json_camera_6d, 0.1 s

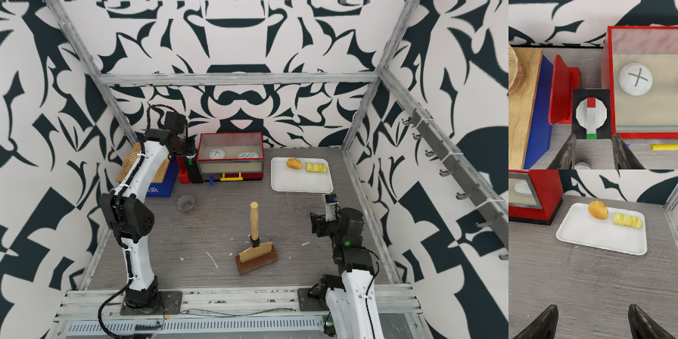R 244 160 790, -13 -31 94, 99 -14 9, 69. L -280 -84 907, -2 4 100, 100 -3 2, 35. Camera 884, 0 -63 -78
{"right": {"position": [0.244, 0.160, 0.790], "rotation": [-0.107, -0.939, -0.325, 0.985, -0.145, 0.092], "gripper": 0.069}, "left": {"position": [-0.280, -0.084, 0.907], "rotation": [-0.027, -0.999, 0.039, 1.000, -0.026, 0.017], "gripper": 0.035}}

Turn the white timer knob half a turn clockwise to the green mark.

{"right": {"position": [0.244, 0.160, 0.790], "rotation": [-0.107, -0.940, -0.324, 0.985, -0.144, 0.093], "gripper": 0.070}, "left": {"position": [-0.283, -0.081, 0.928], "rotation": [-0.023, -0.998, 0.054, 1.000, -0.022, 0.014], "gripper": 0.036}}
